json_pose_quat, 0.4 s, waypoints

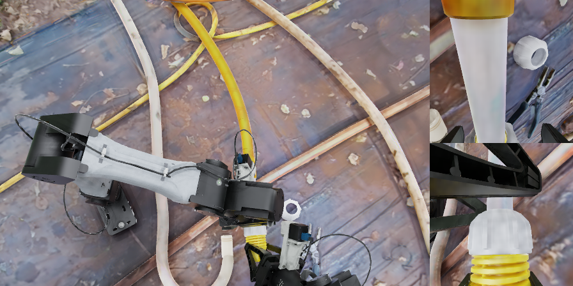R 248 -79 88, -15 80 -58, 74 -30 -60, 42. L 278 -22 103, 33 -25 -91, 84 -36 41, 66. Camera 150 -75 1003, 13 25 -96, 89 -45 0
{"right": {"position": [0.248, -0.079, 0.088], "rotation": [0.443, -0.795, -0.395, -0.127], "gripper": 0.042}, "left": {"position": [0.278, -0.022, 0.103], "rotation": [0.201, 0.822, 0.528, 0.071], "gripper": 0.066}}

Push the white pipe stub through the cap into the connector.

{"right": {"position": [0.251, -0.078, 0.090], "rotation": [0.448, -0.790, -0.395, -0.136], "gripper": 0.000}, "left": {"position": [0.269, -0.033, 0.094], "rotation": [0.187, 0.818, 0.534, 0.100]}}
